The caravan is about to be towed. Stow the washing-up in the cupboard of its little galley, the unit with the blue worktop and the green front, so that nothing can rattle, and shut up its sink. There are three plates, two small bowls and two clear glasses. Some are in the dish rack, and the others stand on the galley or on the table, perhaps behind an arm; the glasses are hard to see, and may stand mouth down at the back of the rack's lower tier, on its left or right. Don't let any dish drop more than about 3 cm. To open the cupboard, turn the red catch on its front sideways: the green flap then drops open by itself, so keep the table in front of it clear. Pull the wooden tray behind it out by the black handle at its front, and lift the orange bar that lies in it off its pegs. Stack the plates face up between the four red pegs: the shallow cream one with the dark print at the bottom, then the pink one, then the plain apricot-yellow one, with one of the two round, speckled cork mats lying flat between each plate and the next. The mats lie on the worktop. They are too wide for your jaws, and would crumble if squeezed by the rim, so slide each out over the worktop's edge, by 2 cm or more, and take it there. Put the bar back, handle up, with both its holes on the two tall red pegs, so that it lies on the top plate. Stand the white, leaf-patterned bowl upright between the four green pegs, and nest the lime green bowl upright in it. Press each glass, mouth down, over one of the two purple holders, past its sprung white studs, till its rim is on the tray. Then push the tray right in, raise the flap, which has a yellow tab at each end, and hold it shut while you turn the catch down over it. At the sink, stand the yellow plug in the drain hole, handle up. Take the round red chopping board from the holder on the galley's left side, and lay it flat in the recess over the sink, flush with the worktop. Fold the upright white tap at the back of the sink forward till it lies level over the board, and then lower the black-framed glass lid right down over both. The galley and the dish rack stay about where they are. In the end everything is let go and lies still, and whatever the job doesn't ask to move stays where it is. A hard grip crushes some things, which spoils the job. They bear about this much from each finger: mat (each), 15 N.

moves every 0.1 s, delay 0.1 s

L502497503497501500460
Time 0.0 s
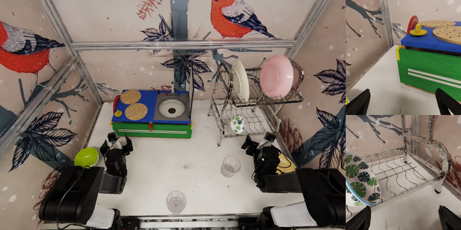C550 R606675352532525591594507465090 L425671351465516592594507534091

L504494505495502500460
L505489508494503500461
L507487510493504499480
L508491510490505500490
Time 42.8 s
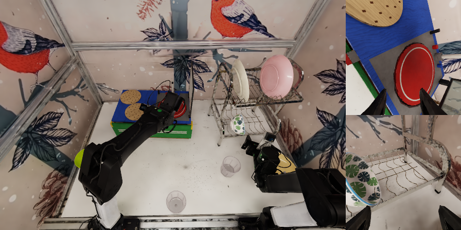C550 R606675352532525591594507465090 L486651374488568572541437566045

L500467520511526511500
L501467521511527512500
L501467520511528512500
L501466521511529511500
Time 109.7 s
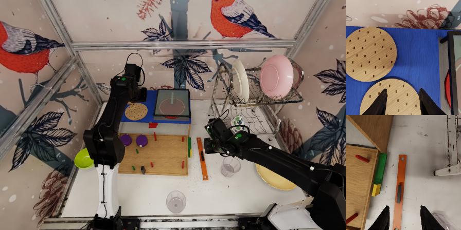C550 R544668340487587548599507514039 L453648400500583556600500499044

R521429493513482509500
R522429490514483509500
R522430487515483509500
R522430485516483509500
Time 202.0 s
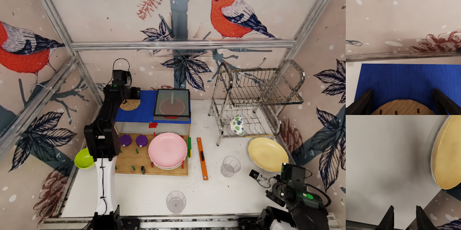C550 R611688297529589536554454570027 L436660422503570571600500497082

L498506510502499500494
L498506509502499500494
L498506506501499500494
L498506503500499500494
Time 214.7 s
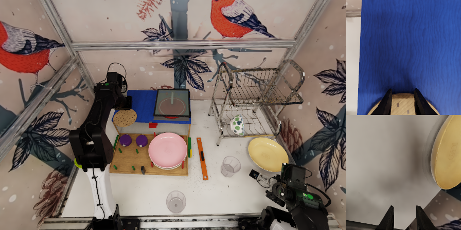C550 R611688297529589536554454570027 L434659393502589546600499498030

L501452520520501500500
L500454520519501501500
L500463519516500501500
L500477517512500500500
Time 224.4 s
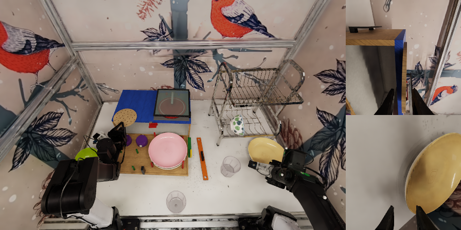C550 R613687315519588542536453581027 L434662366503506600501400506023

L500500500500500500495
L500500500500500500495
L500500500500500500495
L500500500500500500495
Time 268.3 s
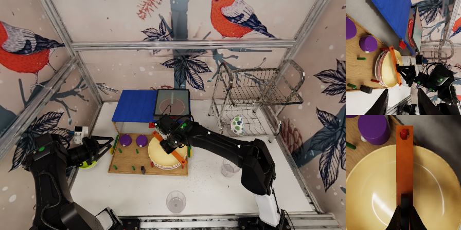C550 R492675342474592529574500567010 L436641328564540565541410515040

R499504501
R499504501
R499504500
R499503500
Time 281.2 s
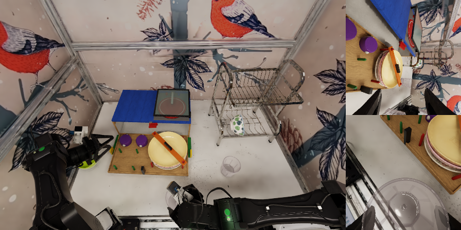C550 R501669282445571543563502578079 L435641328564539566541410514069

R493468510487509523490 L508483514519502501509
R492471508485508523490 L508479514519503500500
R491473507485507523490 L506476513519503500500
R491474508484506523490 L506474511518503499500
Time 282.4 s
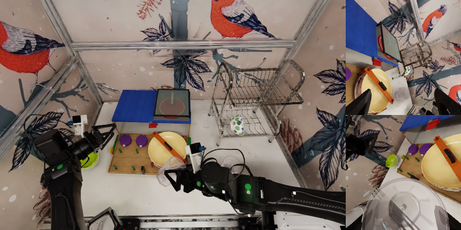C550 R499642301421542545561567543079 L441626334566510574540412476087

R486467523487499530490 L509474498514501502500
R485469526488498530490 L510477498515501502500
R483472529489497529490 L509479498515500502500
R483479519492495523490 L506482499513499503500
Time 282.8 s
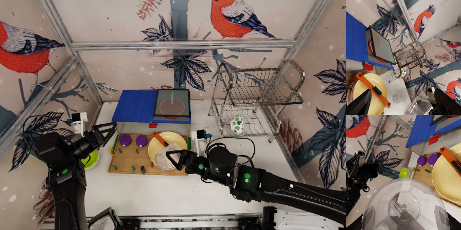C550 R498634313417527548544585529079 L444621333568503573539414466087

R483476520494494523490 L506481499513498503500
R482470522495494526490 L507481498514498503500
R482470520497494524490 L506485499513498503500
R482465525498495526490 L506486499514497502500
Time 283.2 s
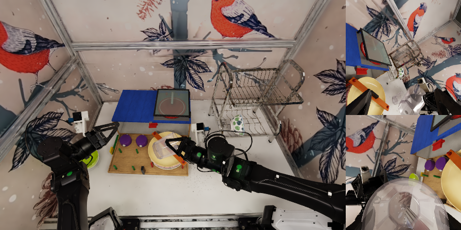C550 R496633322415518549531593518079 L447618332570497571539418458087

R480458526499496529490 L507485498516497502500
R482458519501495526490 L506486499514497501500
R481457518502496528490 L508485497516496501500
R480457515502495529490 L508484496518496501500
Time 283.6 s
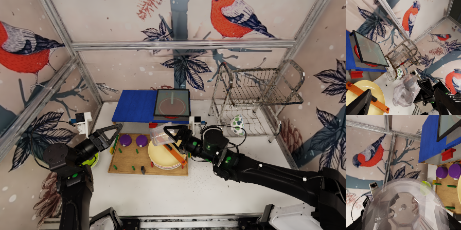C550 R492629332415506552514598511079 L450617331572492569539422451087

R482461511503495525490 L507487496516496501500
R483462507502496525490 L507485495517496501500
R485462502502496524490 L508484495518496500500
R485461501502496524490 L509486494518497500500
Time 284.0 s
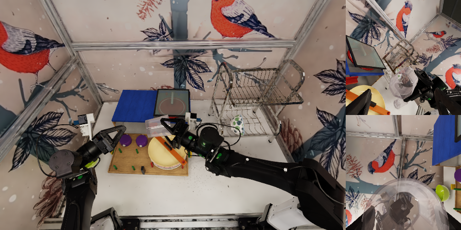C550 R488624338415492553496600508079 L454616330573486567539429442087

R489468499503496519490 L504486496515496499500
R489472494503496517490 L502486497514495499500
R488475492503496516490 L501487498513495498500
R487476493503496515490 L503489497512496498500
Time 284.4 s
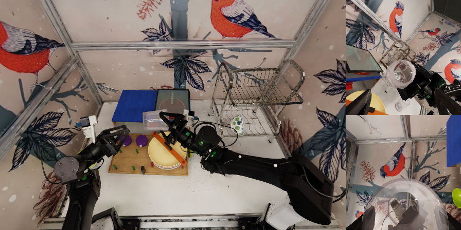C550 R485618340418481554481598506079 L457615328575481564539435435087

R488478493503496514490 L502490498512496498500
R490479494503496514490 L502489498512496497500
R490479494503496514490 L502490498512496497500
R490481493504496512490 L500490498511496497500
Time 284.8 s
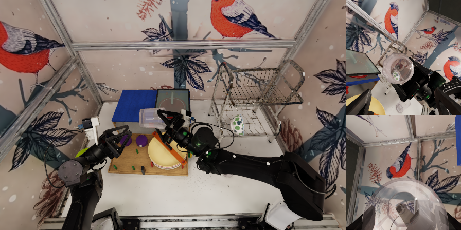C550 R483615341421474555471596505079 L460615327576476561538440429087

R492483492504496509490 L498489499509495497500
R494486491504496507490 L496489500507495497500
R495487491505496506490 L496490500506495497500
R495488491505496506490 L496490500505495497500
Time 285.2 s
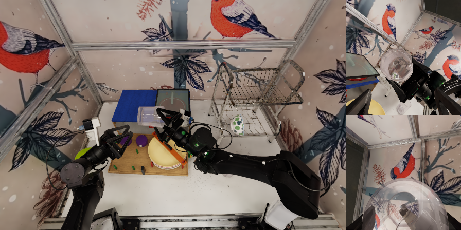C550 R482614341422471556468595504079 L460615326576474560538443428087

R494489491505495505490 L496491500505495497500
R495491492504496504490 L497492500505496497500
R496493494503496503490 L498495501503497498500
R498495495502497502490 L498497501
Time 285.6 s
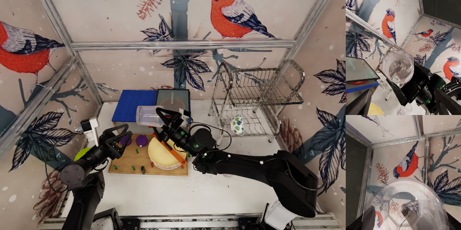C550 R481612339422466553464593506079 L460613326573470562540445426087

R498498497 L499499501
hold
R499503500
R499503501
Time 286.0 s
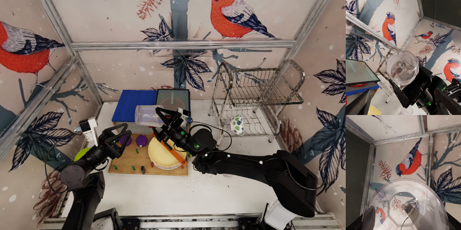C550 R481610339422464551462592507079 L459612326572469562540445427087

R500503501
R500502501
R500502501
R500502501
R500502501
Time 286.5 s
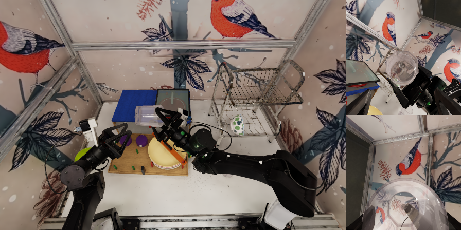C550 R481611339422464551462592507079 L459612326572469562540445427087

R500502501
R500502501
R500502501
R500502501 L507497505
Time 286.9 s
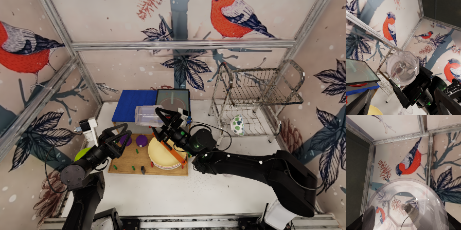C550 R481611339422464551462592507079 L459612327572470563540445427087

R500502501 L514495511
R500502501 L517491516
L515486521502498500500
L512486523502496500500
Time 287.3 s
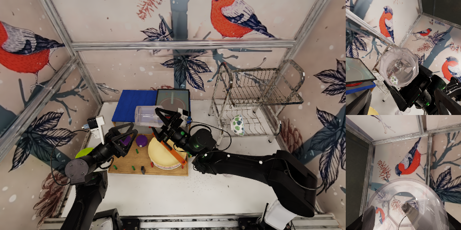C550 R481611339422465551463593507079 L465612328575471559537444426087

L509488522501495500500
L507490519501495500500
L502490513502495500500
L502490512502496500500
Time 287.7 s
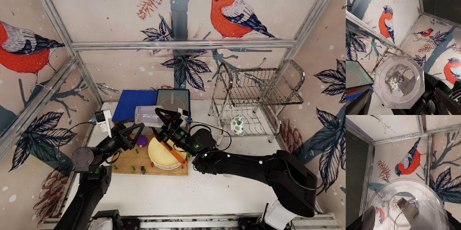C550 R481611339422465551463593507079 L470611333575471560538444426087

L502490511502497500500
L504488510503498500500
L504488509503498500500
L504488508503498500500
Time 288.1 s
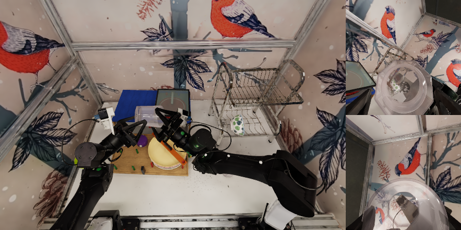C550 R481611339422465551463593507079 L472610336574472562539443427087

L504487508503499500500
L502488506503499500500
L500489505503499500500
L500489502503499500500
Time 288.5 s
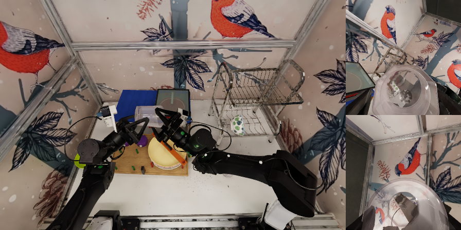C550 R481611339422465551463593506079 L473610337573472562540443428087

L500489502504499499500
L500489501504499499500
L499489501504499499500
L499488500504499500500
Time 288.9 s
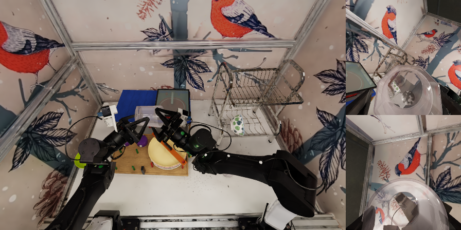C550 R481611339422465551463593506079 L473610338573472563540443428087

L500490499504500500500
L500494499
hold
hold
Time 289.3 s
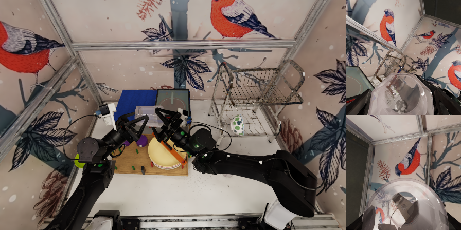C550 R481611339422465551463593506079 L473607338573470562540446426087

hold
hold
hold
L500501500499500500491
L500501500499500500491
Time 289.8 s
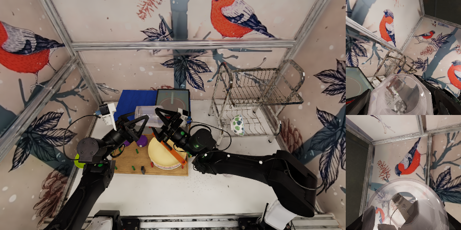C550 R481611339422465551463593506079 L473607338573470562540446426085

L500502500499500500482
L500502500499500500482
L500502500499500500482
L501501499500501500482
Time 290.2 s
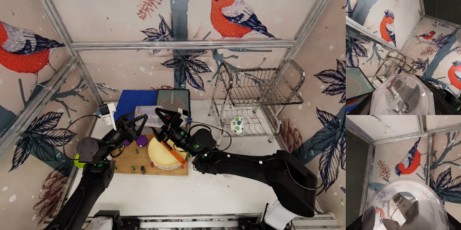C550 R481611339422465551463593507079 L473607338572470562540446426069

L500501499500501500491
L501501499500501500491
L501501499500501500491
hold
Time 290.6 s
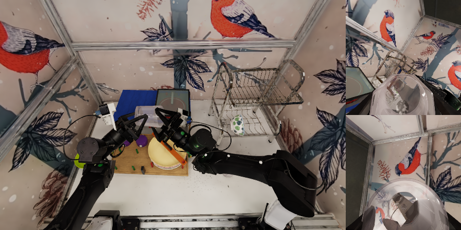C550 R481611339422465551463593507079 L473607338572470562540446426069

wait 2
R500501500500500499514
R500501500500500499512
R500501500500500499510
R499503500 L499498499
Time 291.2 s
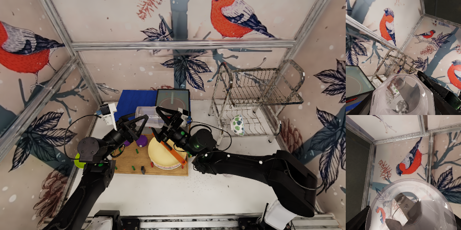C550 R481610338422464551462592507089 L473608338573471561540445426069

R499503501 L499498499
R499503501 L499498499
R511509493 L499498499
R522514484 L499498499
R523514483 L499497499
R527513481501501498500 L499495499
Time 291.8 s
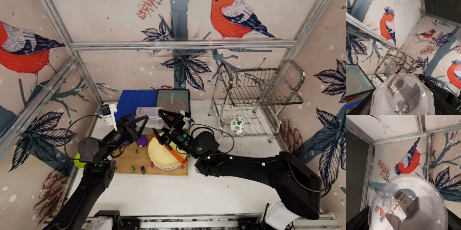C550 R484613336421465551463593506089 L473609338574471561539444427069

R529515481502501497500 L499495499
R527518483502501495500 L499495499
R520519488505501489500 L502502504500498504490
R514520495508501483500 L505509508497497509490
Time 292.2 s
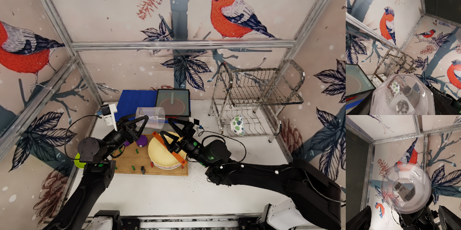C550 R492616330421467551465593507089 L473609338574471561539444427069

R512528497509501476500 L505513511495495513490
R510536498509500471500 L504512511495495515490
R510542498508500468500 L500507508496495515490
R511546498508499467500 L497506507496495515490
